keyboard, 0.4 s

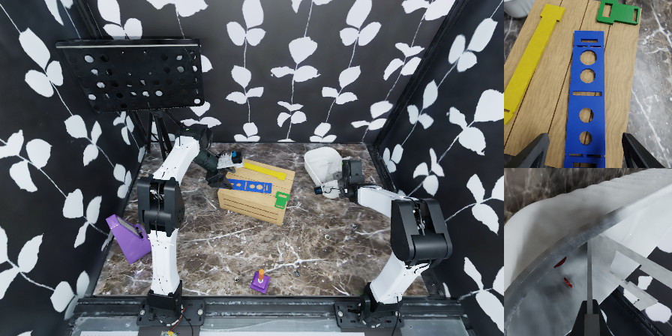R 372 794 577, 18 70 69, -27 -64 72, 4. L -72 712 526, 63 77 -5, -7 -1 -100, 70. Camera 871, 1 78 63, 100 -1 0

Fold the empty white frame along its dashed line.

R> x4
